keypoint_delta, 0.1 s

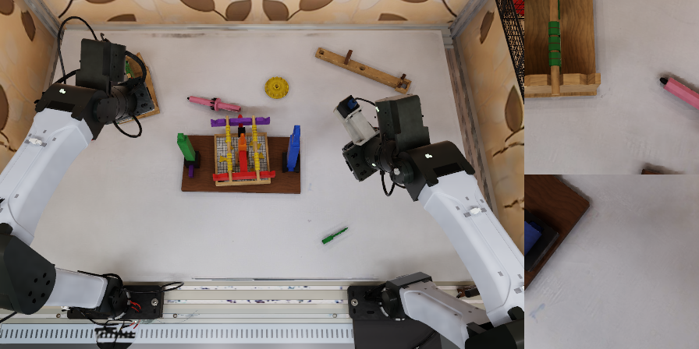R 183 685 295, -26 85 46, 82 -6 57, 21. L -266 667 402, -1 83 56, 96 -16 25, 18. Camera 856, 0 94 33, 100 0 0

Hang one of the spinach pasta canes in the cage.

R500500500496500498504499503 L470520515501483520502488519
